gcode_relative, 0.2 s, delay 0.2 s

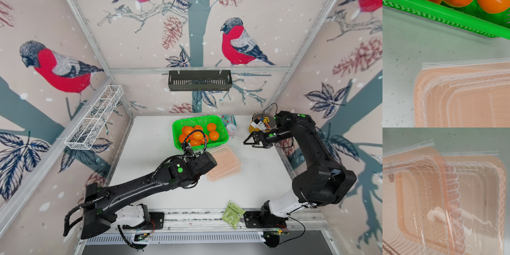R 308 -251 228, 10 67 -74, 20 -74 -64, 93. L 223 24 218, 64 -22 -73, 25 -85 47, 92. Camera -50 58 804, 64 0 -77, -1 -100 -1

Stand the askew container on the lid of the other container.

M2
